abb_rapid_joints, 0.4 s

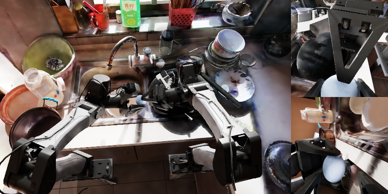R joints 9 71 47 -39 -57 26, 230 -46 178, 11 87 -47, 1 -48 -88, 65. L joints -25 70 36 1 53 28, 231 -16 175, 13 -93 -36, -99 -14 1, 57. Camera -109 -16 859, 46 -3 -89, -6 -100 0
T_ROB_R: MoveAbsJ [8.7,70.7,47.0,-39.1,-57.3,26.3], vmax, fine, tool0;
T_ROB_R: g_MoveTo 65.1;
T_ROB_L: MoveAbsJ [-24.6,70.4,35.7,0.6,52.8,27.8], vmax, fine, tool0;
T_ROB_L: g_MoveTo 56.7;

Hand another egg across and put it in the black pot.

T_ROB_R: MoveAbsJ [-15.6,82.2,64.3,-78.4,-52.8,-10.7], vmax, fine, tool0;
T_ROB_L: MoveAbsJ [1.0,63.5,42.1,-46.5,58.9,64.9], vmax, fine, tool0;
T_ROB_L: g_MoveTo 49.4;
